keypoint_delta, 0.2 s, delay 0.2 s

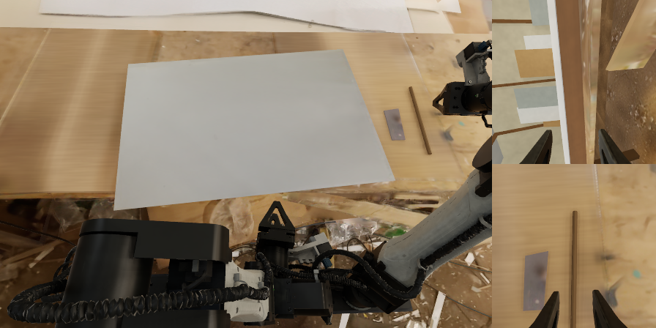R 481 520 435, 0 83 56, 100 1 -2, 32. L 73 576 180, 12 24 96, -4 97 -24, 45. Camera 617, 2 89 46, 100 -2 0

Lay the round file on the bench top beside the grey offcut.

R500500500495500500504500500 L503488498503504499500496501
